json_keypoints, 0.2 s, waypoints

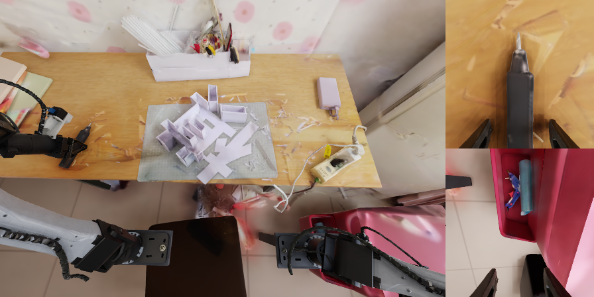R -71 -492 526, 1 -10 -100, 7 -99 10, 51. L 303 514 743, 41 -11 -91, -24 -97 1, 63. Camera 56 -1 1291, 40 1 -92, 2 -100 -1
{"right": {"points": [-71.9, -480.0, 645.8, -72.9, -456.3, 522.9, -68.2, -527.0, 529.9]}, "left": {"points": [253.7, 527.4, 851.5, 292.8, 473.8, 743.3, 312.2, 554.2, 742.1]}}

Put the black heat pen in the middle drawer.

{"right": {"points": [-72.1, -487.7, 669.1, -74.3, -463.1, 546.4, -69.0, -534.1, 552.9]}, "left": {"points": [254.6, 527.2, 850.2, 296.8, 492.6, 741.2, 306.9, 534.2, 740.3]}}
